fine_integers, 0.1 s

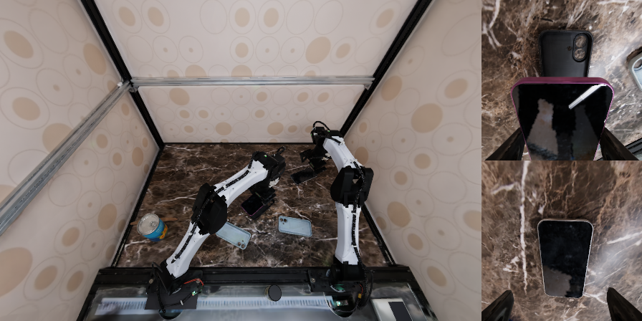R 495 -317 76, 9 1 -100, -91 -41 -8, 94. L 303 -31 104, -3 1 -100, -75 -66 1, 71. Camera -60 61 798, 64 -1 -77, -1 -100 1
49465,-31696,7627,-25932,16761,-1057,9384,30254,-3072,10359,28591,-12931,-436,7091

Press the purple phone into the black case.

49428,-31695,7632,-25926,16785,-1037,9460,30675,-3699,9548,28554,-13052,-170,3009
